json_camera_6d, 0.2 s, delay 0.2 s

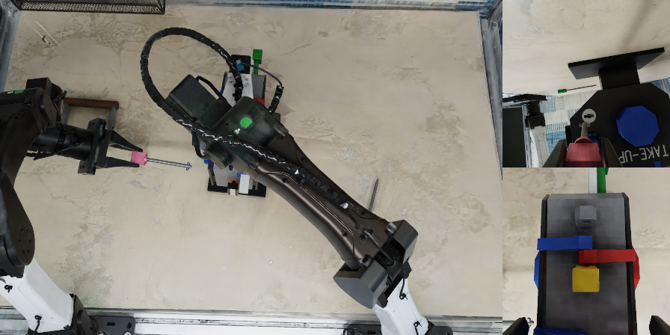R -21 -72 828, 6 -21 98, 99 10 -4, 93. L -227 -20 931, 82 22 53, 16 -98 15, 24. Camera 1002, 1 -30 -95
{"right": {"position": [-0.021, -0.072, 0.828], "rotation": [0.089, -0.972, -0.217, 0.994, 0.099, -0.036], "gripper": 0.093}, "left": {"position": [-0.227, -0.020, 0.931], "rotation": [-0.550, 0.041, 0.834, 0.160, -0.975, 0.154], "gripper": 0.024}}

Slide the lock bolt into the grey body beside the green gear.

{"right": {"position": [-0.021, -0.073, 0.825], "rotation": [0.092, -0.971, -0.221, 0.995, 0.100, -0.027], "gripper": 0.094}, "left": {"position": [-0.206, -0.015, 0.937], "rotation": [-0.516, 0.180, 0.837, 0.112, -0.955, 0.275], "gripper": 0.000}}
